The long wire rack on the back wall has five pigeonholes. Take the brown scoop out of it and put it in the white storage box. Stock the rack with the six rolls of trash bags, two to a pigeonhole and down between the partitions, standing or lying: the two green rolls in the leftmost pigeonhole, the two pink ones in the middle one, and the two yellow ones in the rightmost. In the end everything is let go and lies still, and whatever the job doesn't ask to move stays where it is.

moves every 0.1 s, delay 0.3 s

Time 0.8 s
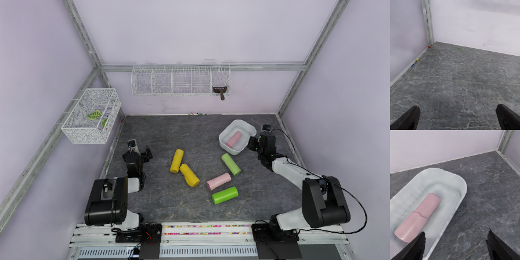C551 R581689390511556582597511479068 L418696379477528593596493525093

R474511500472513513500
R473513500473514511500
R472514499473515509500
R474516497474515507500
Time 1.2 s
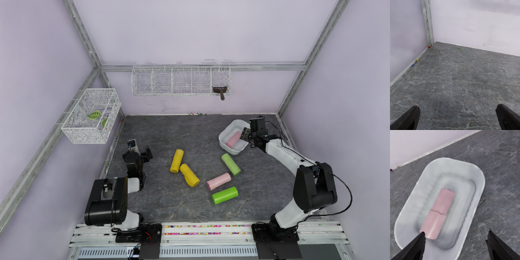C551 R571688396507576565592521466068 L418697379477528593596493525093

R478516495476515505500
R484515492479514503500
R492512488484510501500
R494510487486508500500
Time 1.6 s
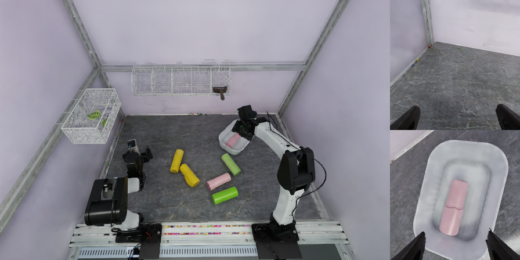C551 R562690401506587550585521452068 L418697379477528593596493525093

R495508489487507499500
R492506495489507499500
R492507495490506499500
R493508492490505499500
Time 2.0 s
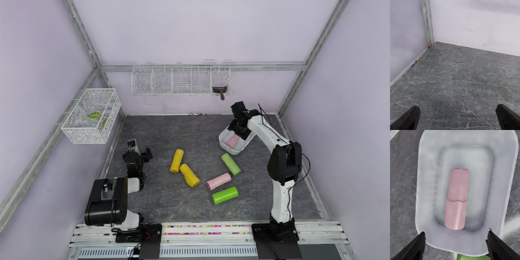C551 R558692402508593537580516442068 L418697379477528593596493525093

R494507492490505499500
R494506493490505499500
R496506492492504498500
R499507489492503498500
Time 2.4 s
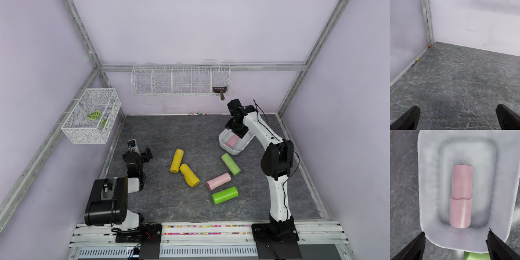C551 R555693403509595531576514437068 L418697379477528593596493525093

R501507488493502497500
R501504491495501498500
R501504493496501498500
R500504494497500498500
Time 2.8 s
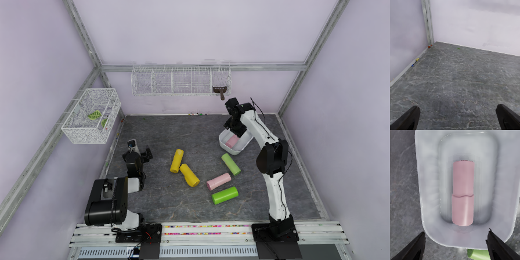C551 R554693403509596527574511434068 L418697379477528593596493525093

R500504495497500498500
R500503497
hold
hold
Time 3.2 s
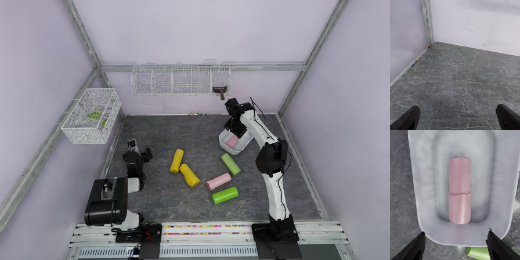C551 R554694402510597524574509433068 L418697379477528593596493525093

R502498501
R502498502
R501499502
hold
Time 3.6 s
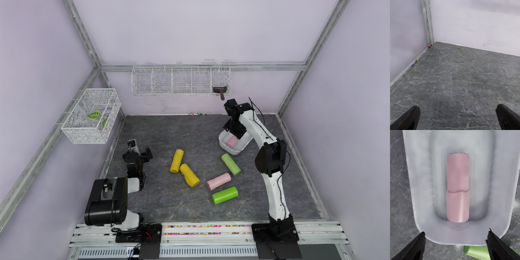C551 R553695401511597522574507433068 L418697379477528593596493525093

hold
hold
hold
hold
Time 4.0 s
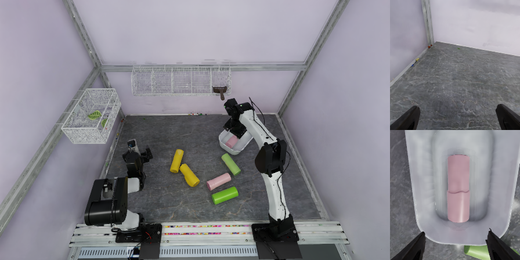C551 R554694402511597523574507433068 L418697379477528593596493525093

hold
R501510501499500500508
R502521502497499499508
R503536503495499498505
R504545504493498498500
R504546503493497498500
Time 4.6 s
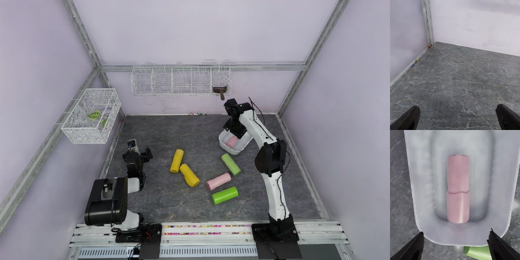C551 R554695402511597523574507433073 L418697379477528593596493525093

R503531503495497499500
R503523502498498500500
R503518503
R503519502499499501500
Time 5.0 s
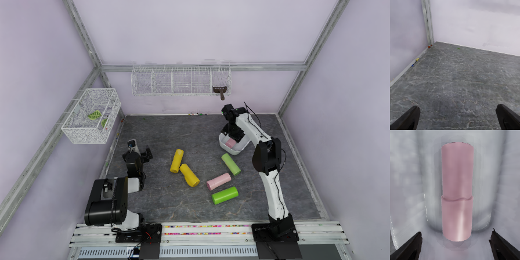C551 R553707402514598516575500434075 L418697379477528593596493525093

R503516502
R503514503
R504515501
R504512500
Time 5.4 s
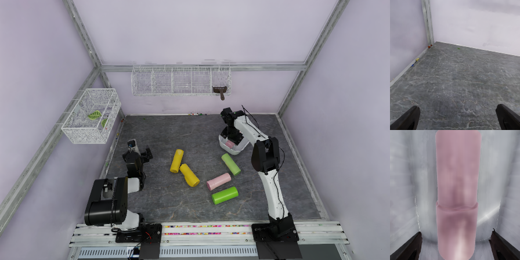C551 R553713402514598515576499435075 L418697379477528593596493525093

R504512500
R504513500
R504514499
R505513499
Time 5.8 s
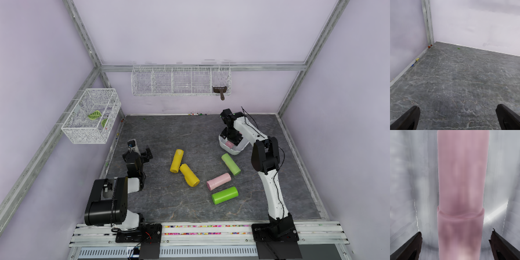C551 R553716403514598515576500435075 L418697379477528593596493525093

R505511499
R504508499
R504507499
R504507498
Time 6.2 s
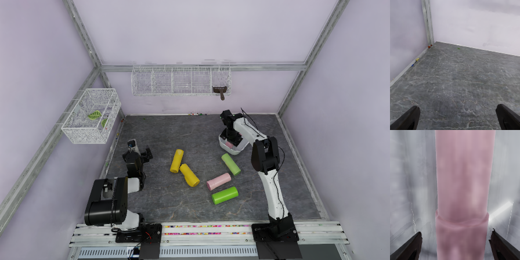C551 R553718403514598516576500435075 L418697379477528593596493525093

R504507498
R504506498
R502503498
hold
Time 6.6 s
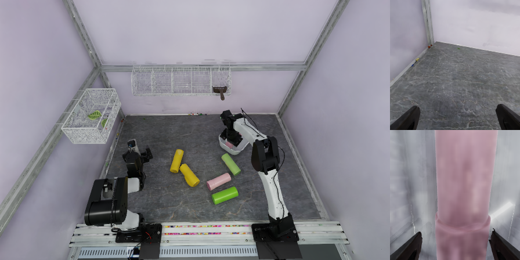C551 R554719403514598516576500435075 L418697379477528593596493525093

R498500499
R498498500
R498498500
R499498500
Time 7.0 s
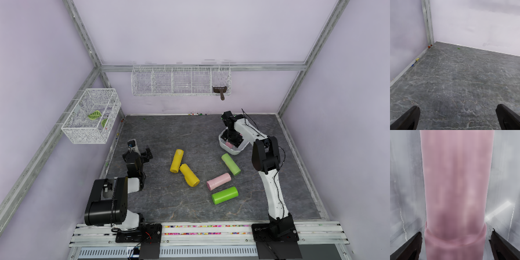C551 R555720402513598514576499435075 L418697379477528593596493525093

R499498501
R499498500
R499498500
R499498501
R499498500
R500498501500500499460
R500498501500500499460
R500498501500500500460
R500498502501500500460
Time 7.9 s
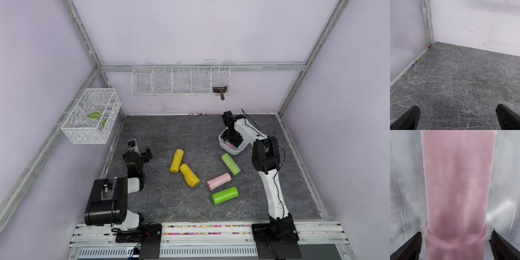C551 R555720402513598514576499435067 L418697379477528593596493525093

R500498502501500500460
R500498502501500500460
R500483502 L506496500501503499480
R500469501502500500490 L513493500502507499480
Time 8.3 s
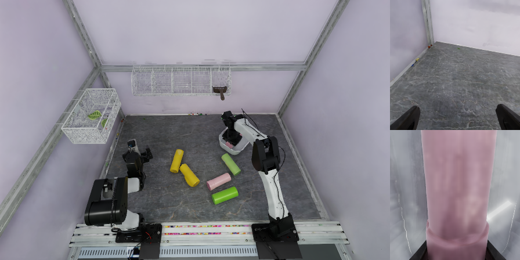C551 R555720402513598514576499435043 L418697379477528593596493525093

R500456501 L518489500503509498489
R501466497 L517489500503508499500
R501464494503499501490 L522487500503511498500
R500465491504498502490 L527486499503513498500
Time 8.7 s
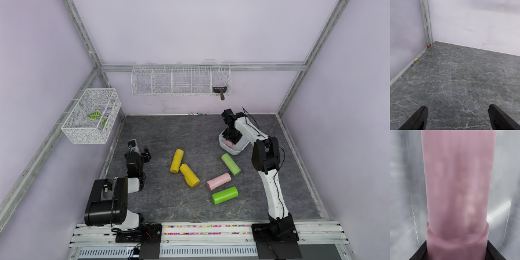C551 R554715404512598516576501435043 L419696379479528594597493524073

R499455491507497503490 L532483499504516497500
R492445493513492508490 L538479499505520497500
R485444493517487512490 L543478498505522496500
R485458495515488511490 L534483498504518497500
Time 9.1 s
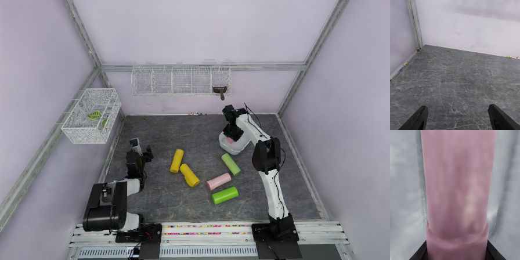C551 R554708403512598517576502435043 L426692380491525596599490512073

R480467501517486512490 L537480499505519497500
R475475504518484512490 L539477500505520497500
R478481502515486510490 L533479501505517498500
R475474503518484511490 L536472501507519497500
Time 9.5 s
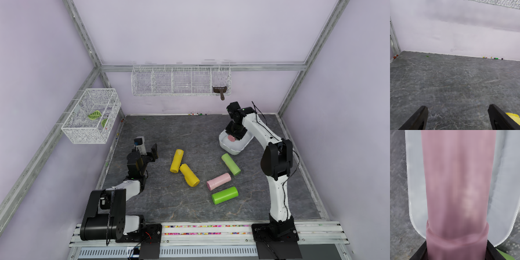C551 R553697400503596526581513442043 L435687379507522597599487496073

R473469505521482513490 L538469502508520497500
R477470504519485511490 L533472501507517498500
R475468504521483512490 L536469501507519498500
R473468505523482512490 L538468500507521497500
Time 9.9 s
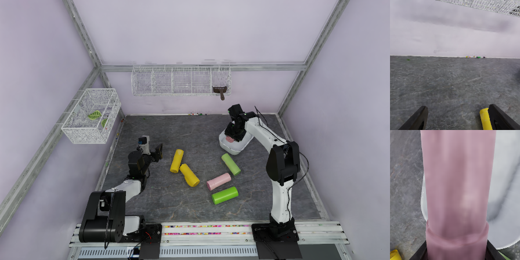C551 R549697397490593535586525456043 L446684379525519595596484477073

R476472503520484510490 L533471500507517498500
R474468504521483510490 L536471499507519498500
R472465505524481511490 L539472498507520498500
R477469503521484510490 L532475499506517498500
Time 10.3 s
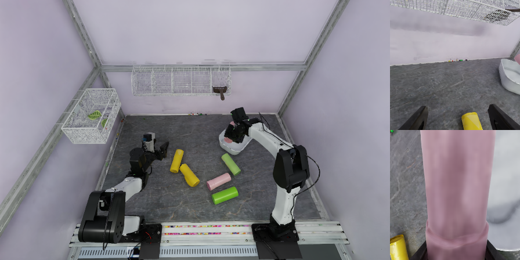C551 R545695396480589542589535469043 L455678379540514591591484462073

R475467502523483510490 L534475499506519498500
R473464503525482511490 L537475499506520498500
R476466502523484510490 L532477499505517498500
R475464501524483510490 L535474498506519498500
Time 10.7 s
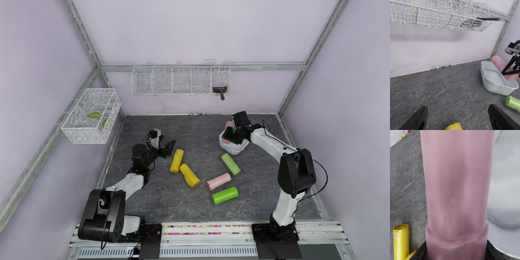C551 R541693395469582548589542485043 L464672379555509583583484447073

R473461502527482510490 L537473497506521498500
R476463501524484509490 L531477498506517498500
R475462500526483509490 L534476497506519498500
R473459499528482509490 L536475496506520498500
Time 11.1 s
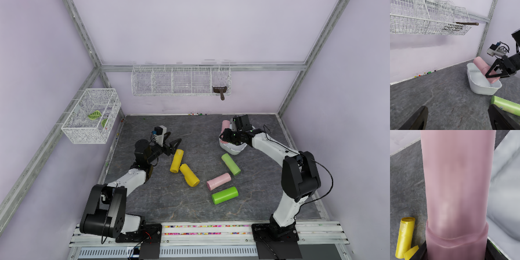C551 R537692394458574553588548502043 L474667379568505573573485433073

R477461499525485509490 L530475497506517498500
R475459497527483509490 L529476496506517499500
R474457497530482509490 L528478495505517499500
R473457494533480509490 L526480497505515499500
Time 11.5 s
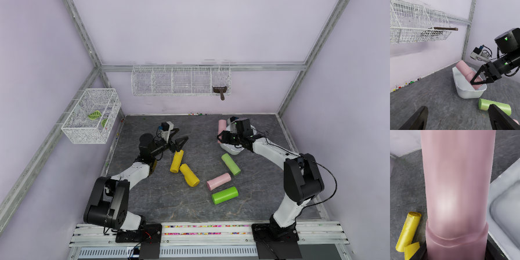C551 R532691393447564556584550522043 L486661379581501558558488419073

R471455493535478509490 L523484496504513499500
R471452493536478509490 L513491496502509500500
R471450492538478509490 L508493498501505500500
R471452490538479509490 L504494499501503500500
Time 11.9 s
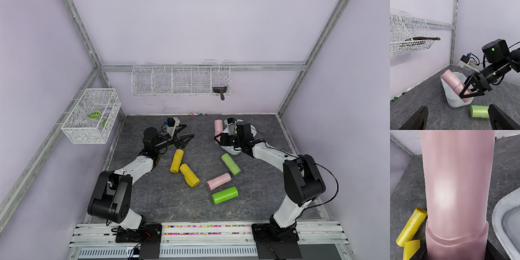C551 R528689392438554558579548539043 L492656378588498548548491413073

R472456488538479508490 L504495500
R473460488537480507490 L503495500
R474465487536480506490 L503495500
R480472488528485505490 L503496500
